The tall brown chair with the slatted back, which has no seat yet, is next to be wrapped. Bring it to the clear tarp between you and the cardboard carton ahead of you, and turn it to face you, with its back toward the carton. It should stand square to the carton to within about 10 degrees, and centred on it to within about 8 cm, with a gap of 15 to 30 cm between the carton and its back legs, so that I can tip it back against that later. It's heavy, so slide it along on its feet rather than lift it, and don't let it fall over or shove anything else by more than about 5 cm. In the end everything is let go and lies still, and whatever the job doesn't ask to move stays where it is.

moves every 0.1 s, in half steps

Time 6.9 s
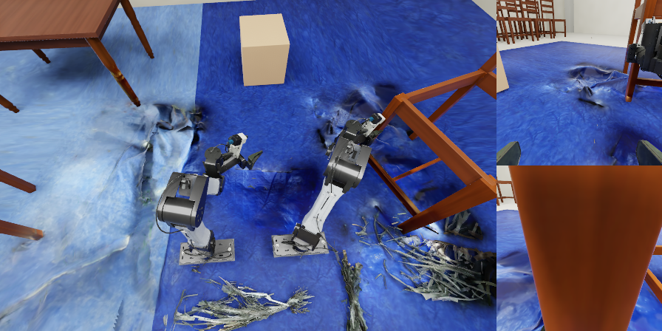C561 R634679392592502540540499408029 L503674370579501561561499421092

R455482481
R449482483
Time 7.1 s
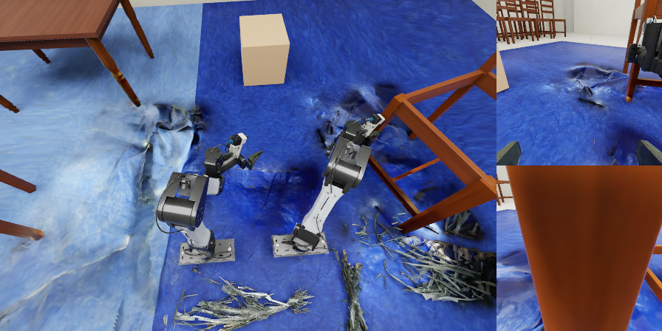C561 R633679392592503540540500408029 L503674370579501561561499421092

R447482483498502498490
R446482485
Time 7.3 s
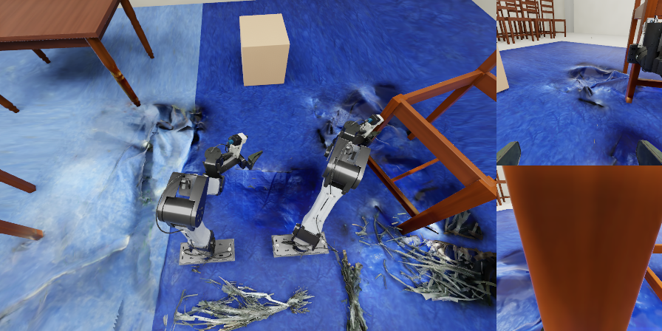C561 R631679391591503540540500409029 L503674370579501561561499421092

R444482486
R437482485497500497490
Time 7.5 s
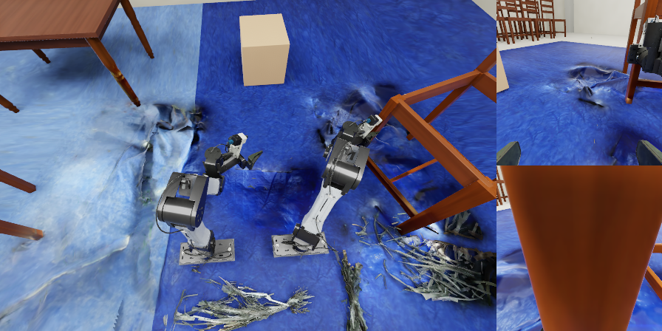C561 R629679391591503541541500409029 L503674370579501561561499421092

R433482484
R431482484
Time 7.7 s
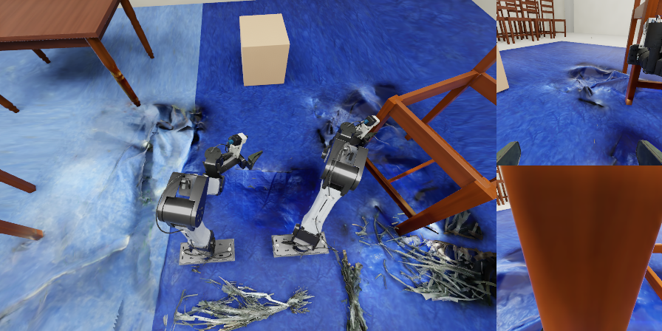C561 R627679390591503542542500409029 L503674370579501561561499421092

R430482487497500497490
R430480487497498497490
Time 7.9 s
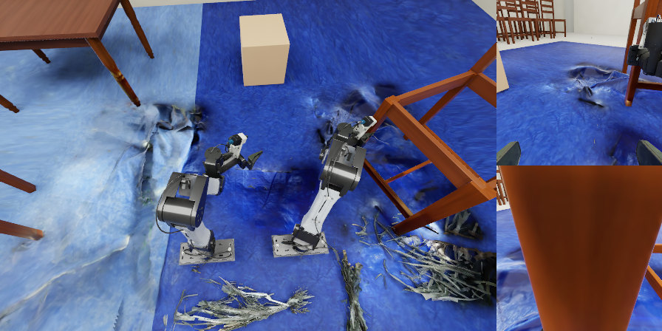C561 R624679389591503542542500409029 L503674370579501561561499421092

R429480485
R430480487497498495490
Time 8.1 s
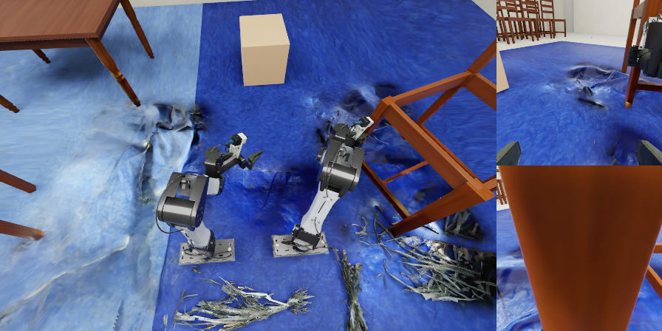C561 R620679389590504543543500410029 L503674370579501561561499421092

R430480487497496495490
R431480486497496495490
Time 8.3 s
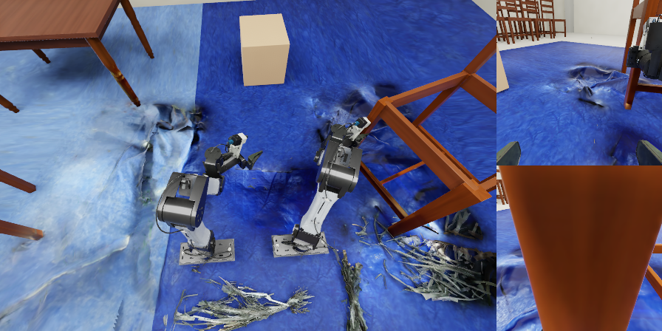C561 R618679388590503543543500410029 L503674370579501561561499421092

R430480487497496495490
R430480487497496495490
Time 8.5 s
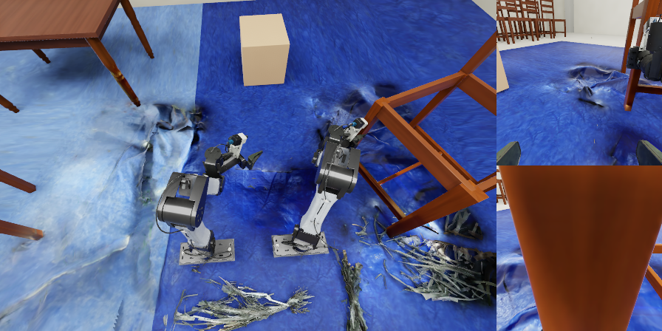C561 R615679387590503544544500410029 L503674370579501561561499421092

R430480487497496495490
R428480487497494495490
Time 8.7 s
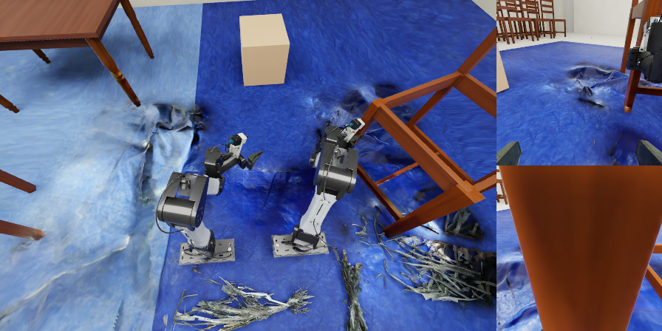C561 R612679387590503544544500410029 L503674370579501561561499421092

R428478489497494495490
R428478489497494495490
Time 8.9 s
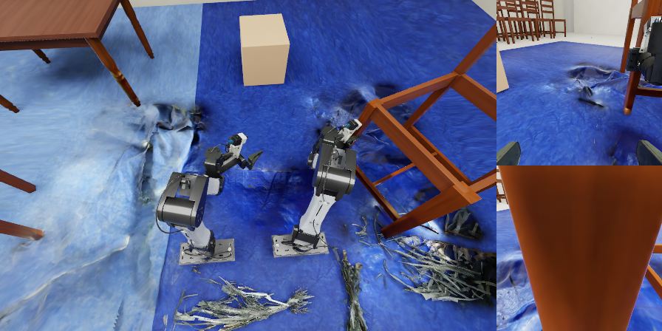C561 R609679386589504545545500411029 L503674370579501561561499421092

R430478489499494494490
R430478489499492494490
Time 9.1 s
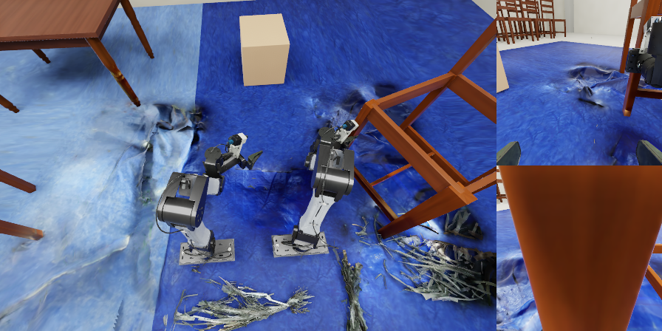C561 R606679385589504545545500411029 L503674370579501561561499421092

R430478489497492495490
R434478490497492495490
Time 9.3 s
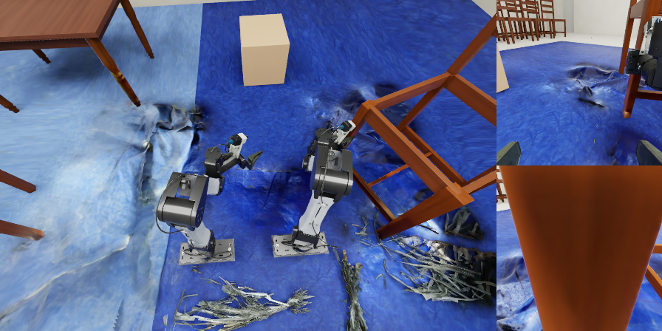C561 R603679385589503546546500411029 L503674370579501561561499421092

R439478491499492494490
R458480495499494494490
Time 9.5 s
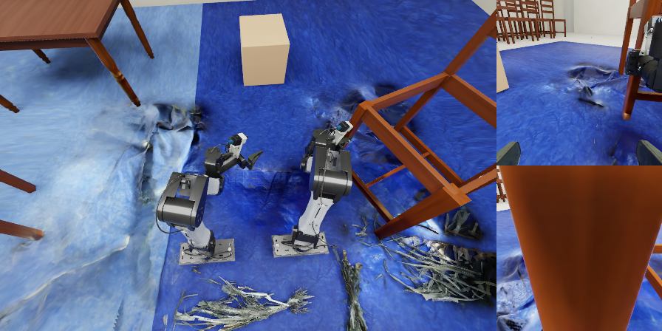C561 R601679384588503546546500411029 L503674370579501561561499421092

R471482498497494495490
R482484502497494495490
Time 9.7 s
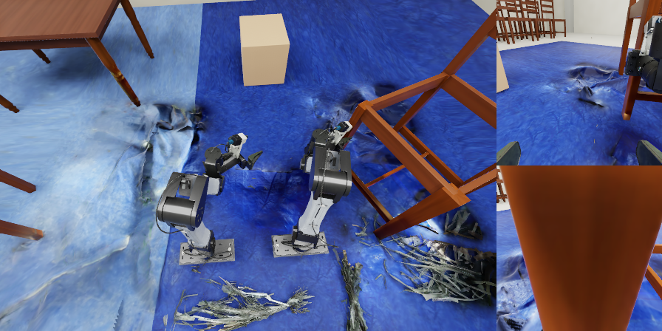C561 R600679384588503547547500411028 L503674370579501561561499421092

R486486503499494494490
R491488504499494494490
R497490505497494495490
R497490505497494495490
R495490505497494495490
R493490508497492495490
R493490508499492494490
R493490508497492495490
R493490508497492495490
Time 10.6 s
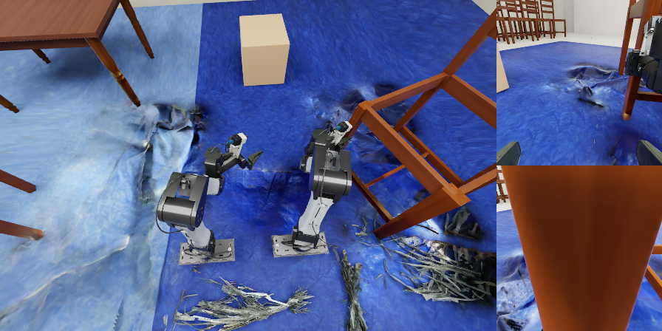C561 R600679384588503547547500412028 L503674370579501561561499421092

R493490506497494497490
R495490505497494497490
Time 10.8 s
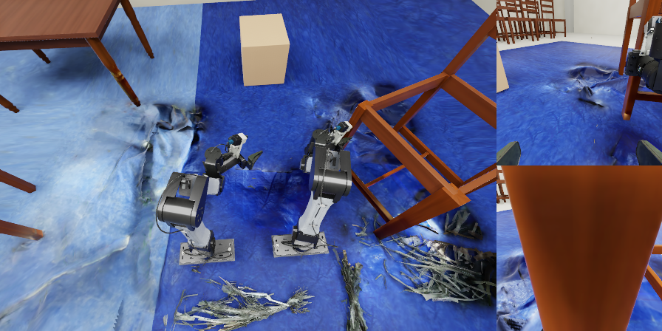C561 R600679384588503547547500412028 L503674370579501561561499421092

R495490505497494497490
R495490505497496497490
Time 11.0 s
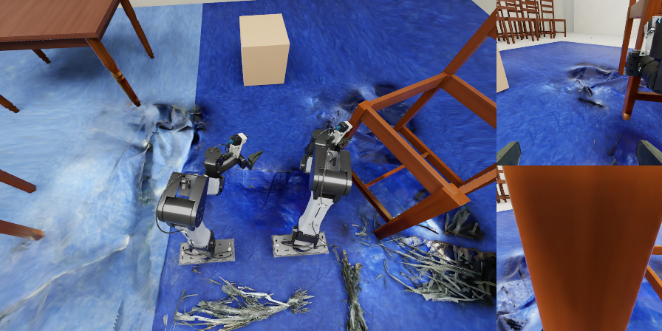C561 R600679384588503547547499412028 L503674370579501561561499421092

R495492505
R497492503
R498492502
R498492502
R498492502
R498492502
R498492502
R498492502
R498492502
R498492502
R498492502
R498492502500498498540
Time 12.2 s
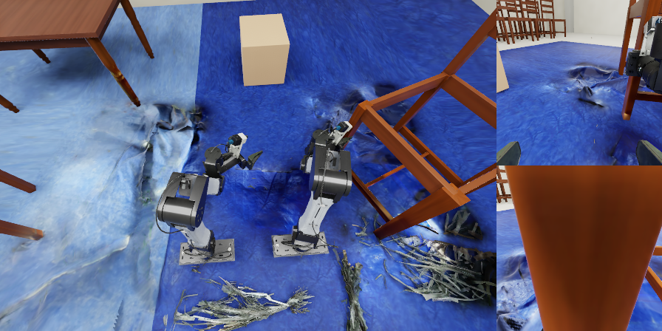C561 R600679384588503548548497412032 L503674370579501561561499421092

R498492502500498498540
R500498500504500501540
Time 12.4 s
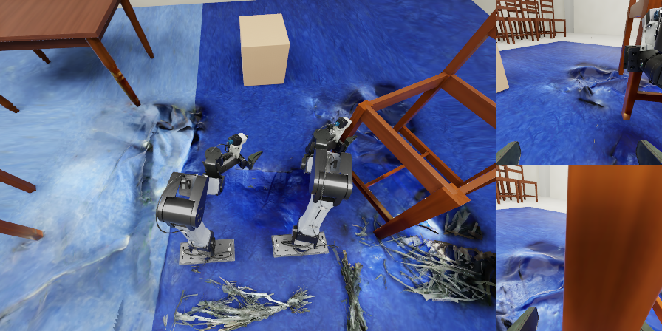C561 R600674385586499551550490414069 L503674370579501561561499421092

R503526497513506512527
R505538495514506515521
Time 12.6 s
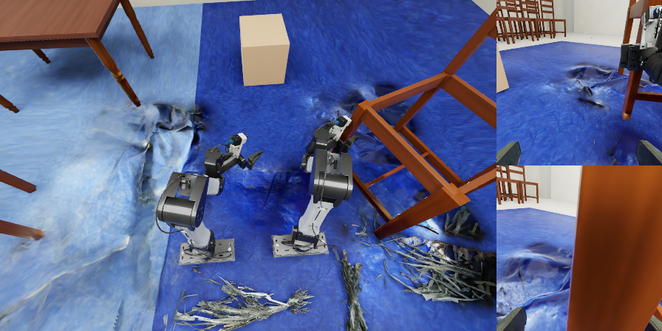C561 R600673385586499551551489415088 L503674370579501561561499421092

R505538495516506517508
R505532495516506517500
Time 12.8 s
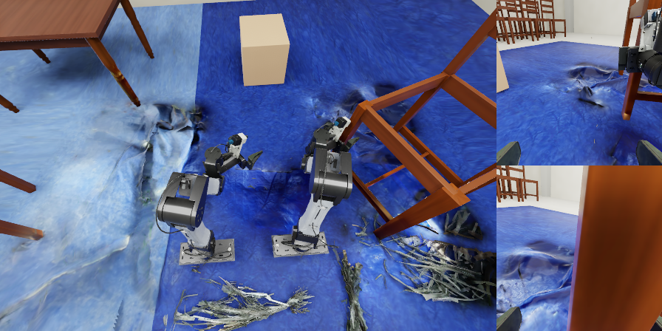C561 R600675385586500551550489414092 L503674370579501561561499421092

R505522495518506515500
R503512495517504513500
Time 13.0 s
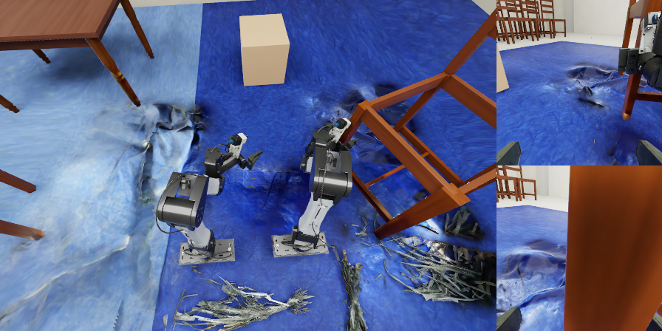C561 R600677385587501550549491414092 L503674370579501561561499421092

R483508487514502509500
R465502479512502508500
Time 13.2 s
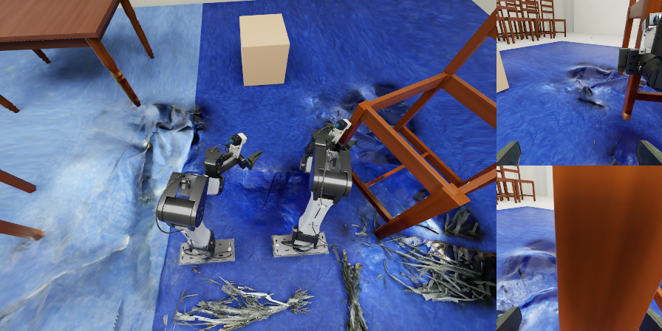C561 R599677385587501549549495413092 L503674370579501561561499421092

R440500468507500505500
R430498452505502503500
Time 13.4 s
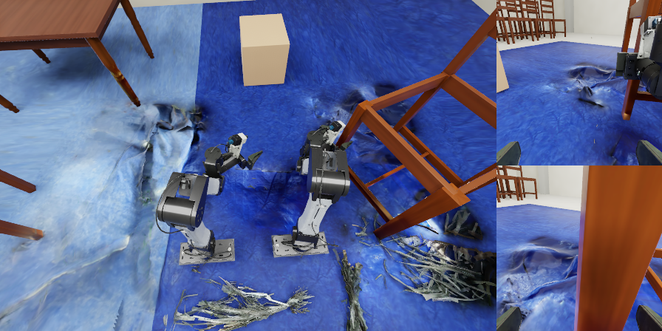C561 R593679384586503550550494414092 L503674370579501561561499421092

R449484456509502502500
R457480444511504502500 L508500500
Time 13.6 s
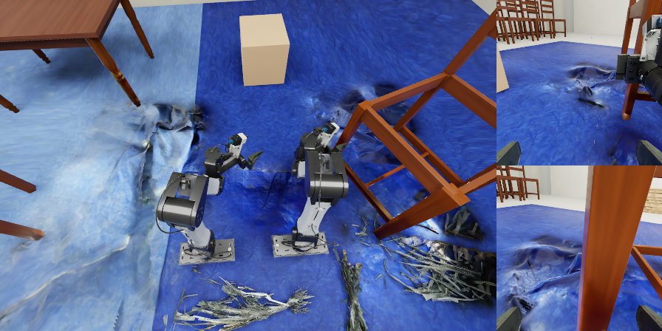C561 R588678381586502551551494414092 L503674370579501561561499421092

R458484431509504502500 L518500500500502500500
R458486431507504503500 L521500502
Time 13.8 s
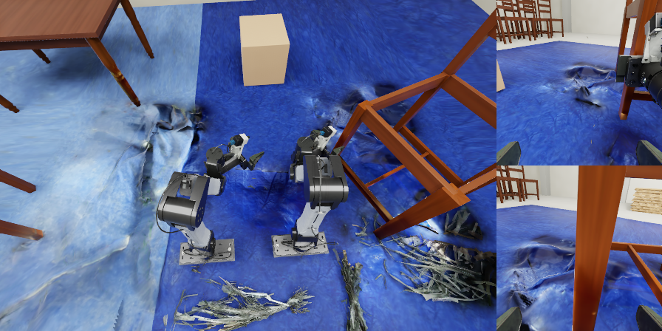C561 R584678377586502551551494414092 L505675369580502559560499420092

R490486424507504503500 L530500506500502500500
R520490414507504503500 L541496509
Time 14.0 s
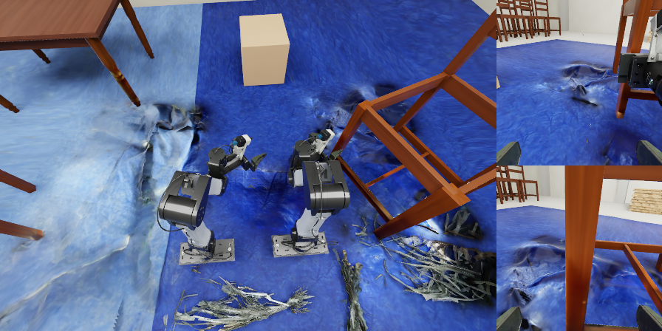C561 R583677371586502550550494414092 L508676368581503558558498419092

R529494420507502503500 L541492511502500500500
R539494424507500503500 L549484518504500499500
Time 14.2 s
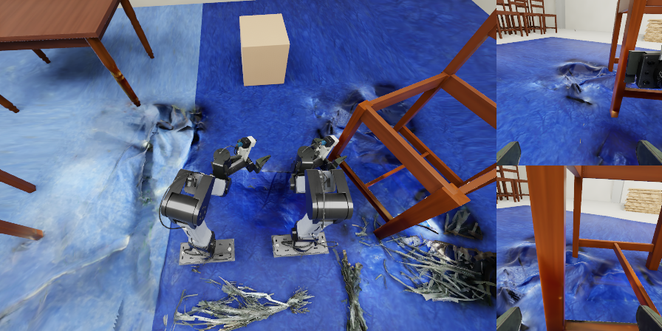C561 R586677365588502548548494412092 L512677367583504556556497418092

R543496427507496503500 L554482523506500499500
R541498434507494503500 L556484522
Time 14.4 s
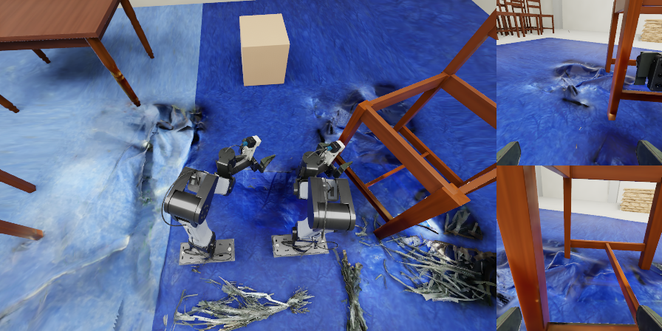C561 R590676358589501546546496411092 L518678367584504555555497416092

R540500438505492503500 L560486522505500497500
R538506438503490503500 L562482523505500497500
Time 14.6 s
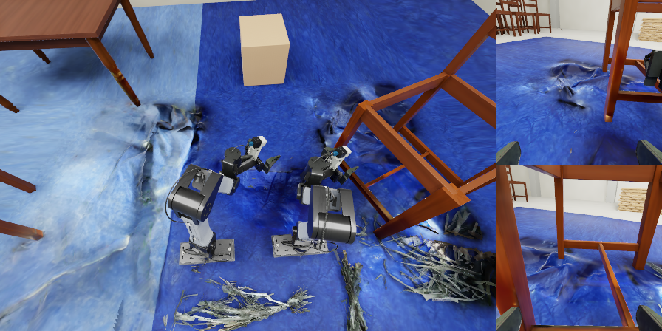C561 R594676353589501546546496411092 L523678368585504553553497415092

R533504444505490503500 L558480522505500497500
R533504444505488503500 L560478522505498497500
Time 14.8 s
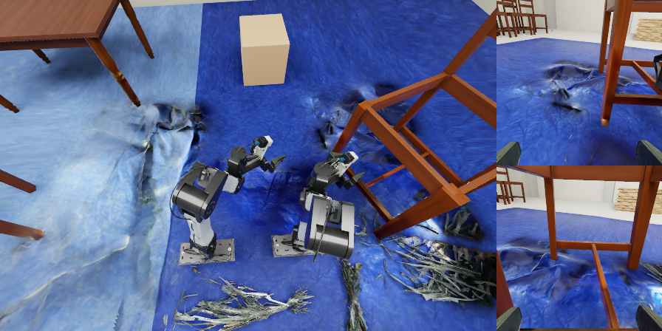C561 R598676347589501545545496411092 L528678368586503552552498414092

R534508441503486503500 L564480523503498497500
R529506446505486503500 L560484522503500497500
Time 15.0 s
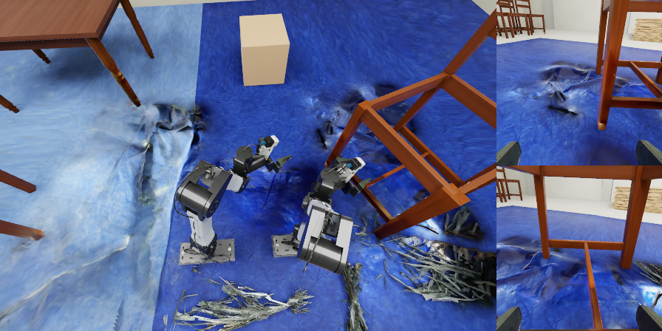C561 R602676341590502544544496410092 L534678368586504550550498414092

R526506451507484503500 L562484523503500497500
R528510449505482503500 L566484522503500497500
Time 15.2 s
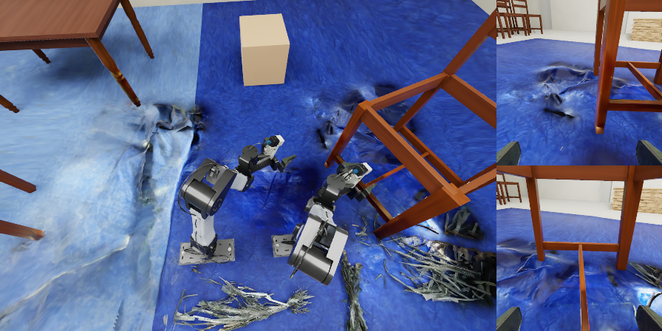C561 R606675335590501544544497410092 L539679368587504549549498413092

R522512452503484503500 L564484521
R517510455504480501500 L564482521503500497500
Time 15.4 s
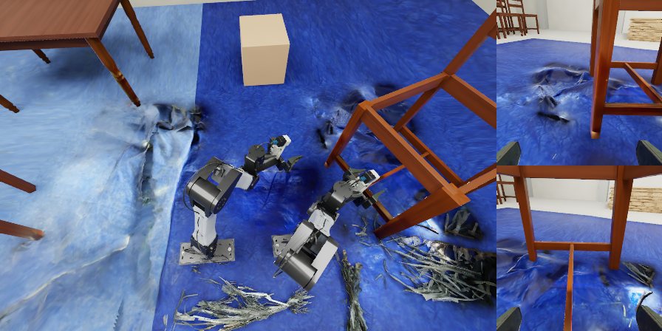C561 R610675329590501543543497410092 L545679368588504547547498412092

R518512453503480503500 L564484523503502497500
R515516456501480504500 L562482523
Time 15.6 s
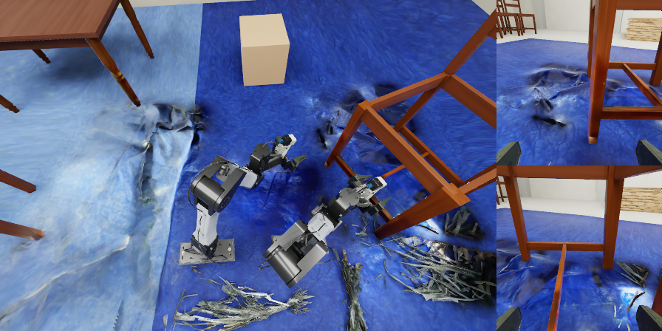C561 R614675323591501542542497409092 L550679369589504546546498411092

R509512457503478503500 L566484520503502497500
R506516454503476503500 L572484521503502497500
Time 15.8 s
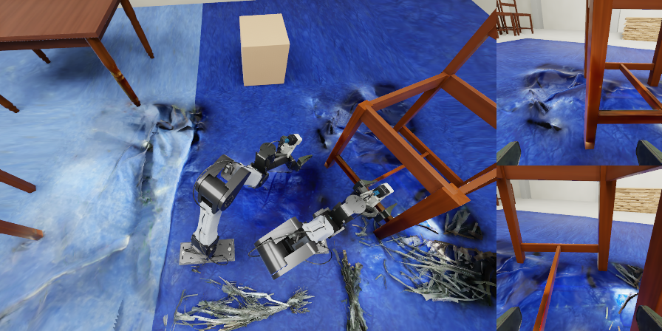C561 R617675317591501542542498409092 L555679369590504544544498410092

R501518459503478503500 L566482520503502497500
R496518462503476505500 L568482520
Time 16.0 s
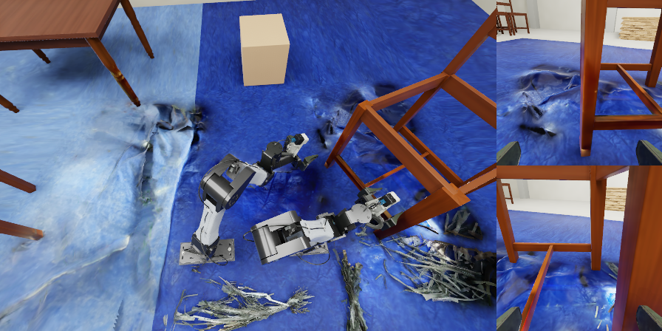C561 R619675311591501542542498409092 L561680370591504542542498409092

R495516460503476505500 L566480520
R497514458503478503500 L566482520503496497500
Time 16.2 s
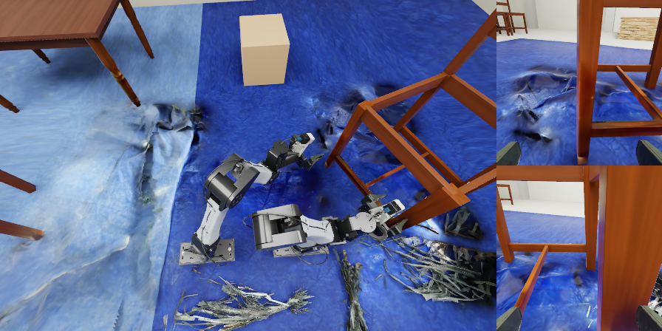C561 R621675304591500542542498409092 L567680370591504542542498409092

R496514470503476503500 L558482520503496497500
R494512481503476505500 L546482521503494497500
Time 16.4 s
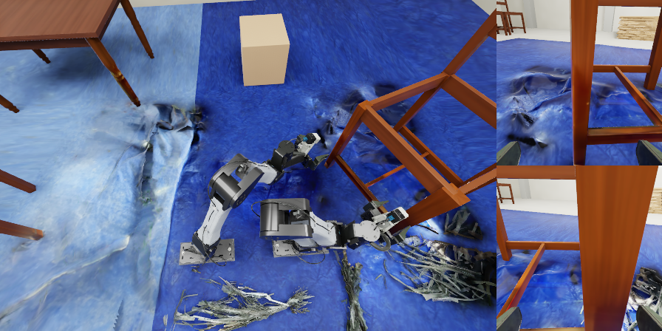C561 R622677300590502544544499410092 L571680370591504541541499409092

R493504487503478503500 L537482520503494495500
R494492491504482499500 L531482520503494495500
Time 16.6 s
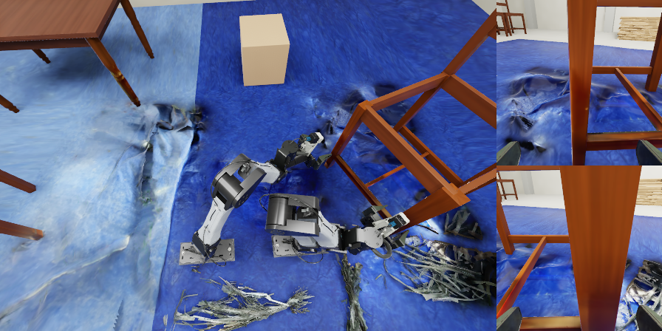C561 R622679298588504546546501411092 L574680371591504542542499409092

R497484495503484495500 L527482519503494497500
R497486495503488495500 L522484518
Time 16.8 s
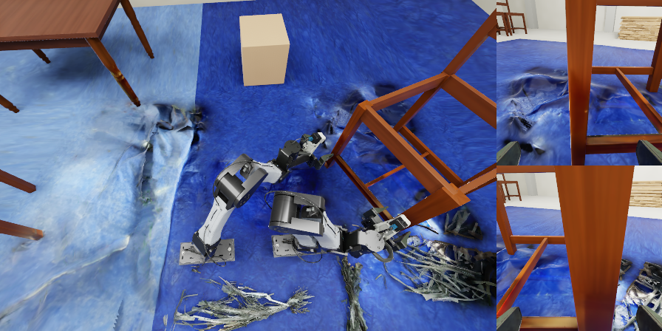C561 R622679297588503548548500412092 L576680371591504542542499409092

R499488494503490497500 L522480516
R500488492503492497500 L522482516
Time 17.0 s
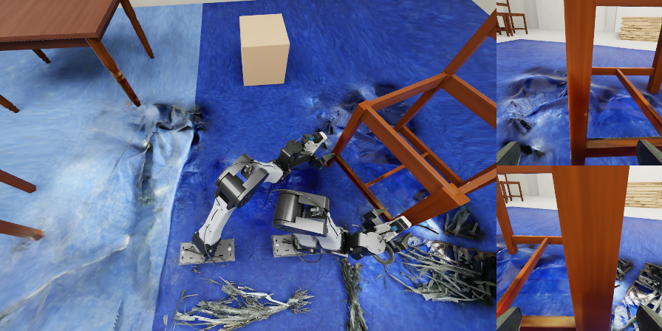C561 R622679296587503549549500413092 L577680371590504543543499410092

R502486489502492500500 L522484516
R502488489502492500500 L522484516
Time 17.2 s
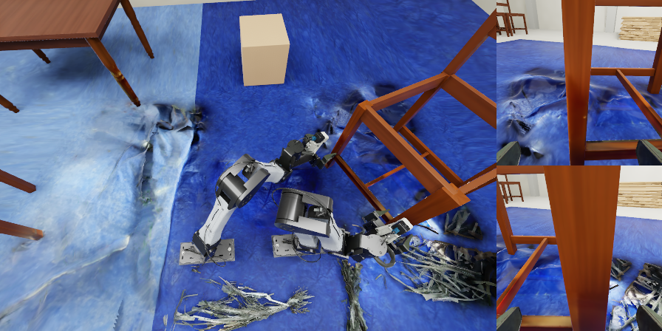C561 R623679294587503549549501413092 L578680372590504543543499410092

R499488494502494498500 L516484515
R498490500502494498500 L511482514
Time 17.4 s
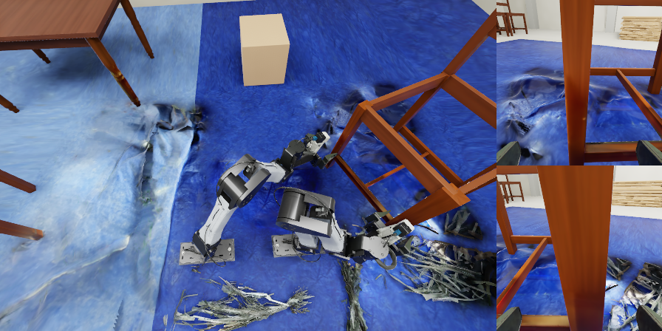C561 R623679294587503550550501413092 L579680372590504543543499410092

R497488503502494498500 L507482513
R496488501 L507482513
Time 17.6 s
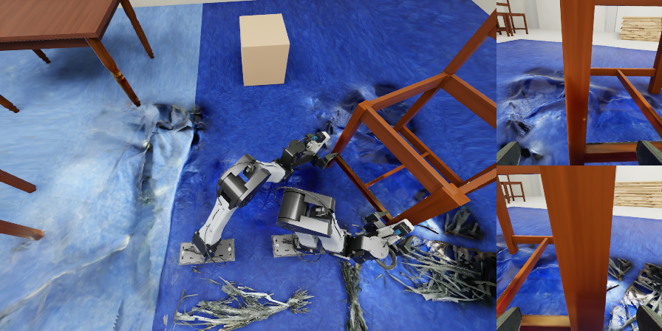C561 R623679294586503550550501414092 L579680372590504543543499410092

R498488500 L507482513
R498488500 L507482513
